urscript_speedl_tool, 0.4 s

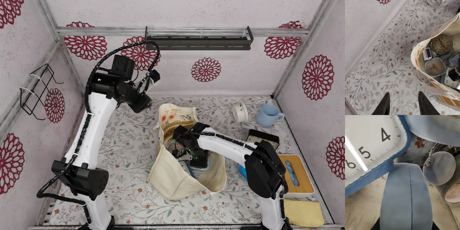R 132 816 409, 25 96 11, 18 -15 97, 39. L -100 557 529, 35 80 49, 64 18 -75, 41. Camera 891, 0 77 64, 100 0 0

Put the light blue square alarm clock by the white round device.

speedl(in_tool([0.001, -0.001, 0.000, -0.01, 0.00, 0.03]), a=5) # right
rq_move(195) # right
speedl(in_tool([0.000, 0.000, 0.000, 0.00, 0.00, 0.00]), a=5) # left
rq_move(143) # left
